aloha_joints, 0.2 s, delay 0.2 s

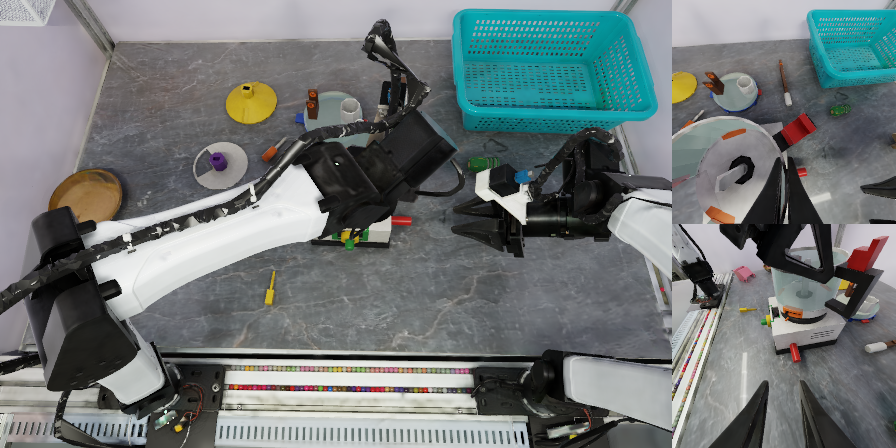R joints -5 82 44 -45 -63 -78, 247 -178 122, 16 88 -44, 98 -21 -7, 30. L joints -58 106 89 -35 -30 -38, 324 -63 176, 69 -20 -70, -21 -98 7, 7. Camera 5 -2 693, 38 3 -92, 1 -100 -3
[-1.017, 1.849, 1.558, -0.617, -0.516, -0.662, 0.07, -0.093, 1.426, 0.759, -0.781, -1.106, -1.353, 0.32]

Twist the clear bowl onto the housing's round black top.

[-1.013, 1.853, 1.502, -0.549, -0.510, -0.650, 0.00, -0.093, 1.426, 0.759, -0.781, -1.106, -1.353, 0.32]
